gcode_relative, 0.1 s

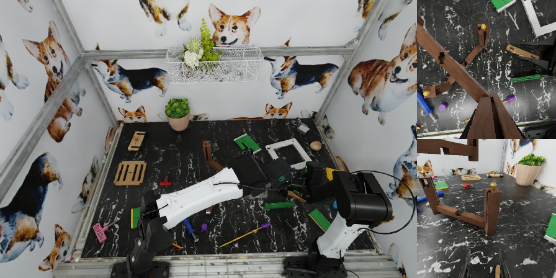R 311 -183 92, 35 92 -18, 94 -35 2, 34. L 209 -70 235, 46 -9 -88, -8 -100 6, 26. Camera -130 61 891, 64 -1 -76, -3 -100 -1

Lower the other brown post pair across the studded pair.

T1 G91 G1 X0.0 Y0.0 Z0.0 A0.0 B0.0 C0.0 S34.5
T2 G91 G1 X2.0 Y-4.9 Z-12.3 A-0.5 B-0.2 C0.2 S0.0
